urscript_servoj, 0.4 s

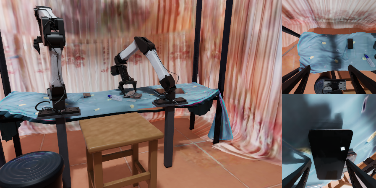R joints 34 126 93 -72 7 66, 299 -141 25, -16 -25 -96, -48 -82 30, 87. L joints 14 76 97 -82 6 12, 276 372 316, 49 2 -87, 1 -100 -2, 95. Camera -1072 228 367, 92 -31 -25, -32 -95 0
servoj([0.5967, 2.2033, 1.6205, -1.2625, 0.1227, 1.1444]) # right
rq_move(20) # right
servoj([0.2481, 1.3271, 1.6899, -1.4362, 0.1045, 0.2110]) # left
rq_move(0) # left

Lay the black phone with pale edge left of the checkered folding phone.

servoj([0.5891, 2.2012, 1.6094, -1.2493, 0.1233, 1.1438]) # right
rq_move(30) # right
